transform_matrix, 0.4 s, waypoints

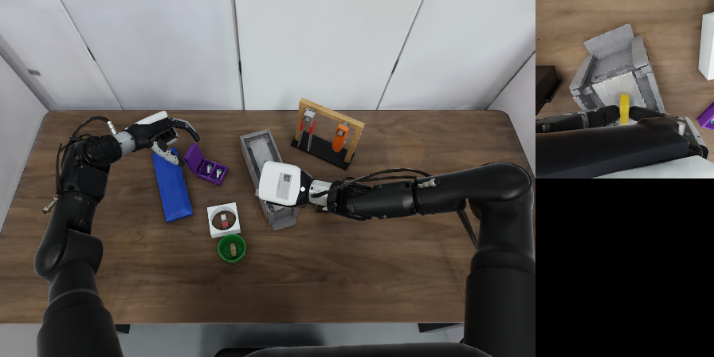R 439 -2 75, 28 -3 -96, 9 100 -1, 8, tips -43 144 164, -41 166 162, -39 123 101, -55 122 97, -76 121 92. L 556 218 89, -32 -72 -62, 92 -40 -1, 67, tips 32 113 180, 30 198 176, 27 120 107, 46 120 106, 66 124 106. Camera 71 40 828, 47 -2 -88, -4 -100 0
right matrix: -0.957 0.087 0.275 0.439 0.082 0.996 -0.030 -0.002 -0.277 -0.007 -0.961 0.075; gripper: 0.008; thumb: -0.043 0.144 0.164; index: -0.041 0.166 0.162; middle: -0.039 0.123 0.101; ring: -0.055 0.122 0.097; little: -0.076 0.121 0.092
left matrix: 0.245 0.915 -0.320 0.556 0.571 -0.403 -0.716 0.218 -0.784 -0.007 -0.621 0.089; gripper: 0.067; thumb: 0.032 0.113 0.180; index: 0.030 0.198 0.176; middle: 0.027 0.120 0.107; ring: 0.046 0.120 0.106; little: 0.066 0.124 0.106

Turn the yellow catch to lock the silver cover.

right matrix: -0.903 0.352 0.244 0.435 0.342 0.936 -0.086 -0.002 -0.259 0.006 -0.966 0.072; gripper: 0.000
left matrix: 0.243 0.916 -0.320 0.556 0.572 -0.402 -0.716 0.218 -0.784 -0.009 -0.621 0.089; gripper: 0.075; thumb: 0.032 0.114 0.180
